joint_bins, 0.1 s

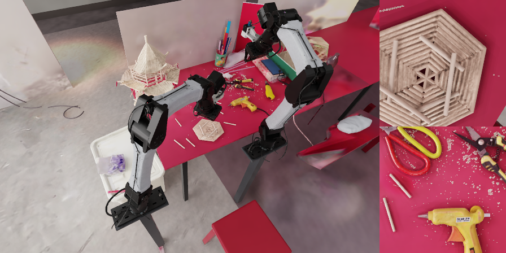R joints -12 77 96 -82 -6 -12, 279 -351 304, 46 2 -89, 2 -100 -1, 34. L joints -67 112 98 -58 1 -5, 178 -103 139, 12 -30 -95, -88 -47 4, 32. Camera -323 254 836, 56 -28 -78, -46 -89 0

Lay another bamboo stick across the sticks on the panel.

133 129 121 131 131 128 89 133 123 126 122 129 126 90
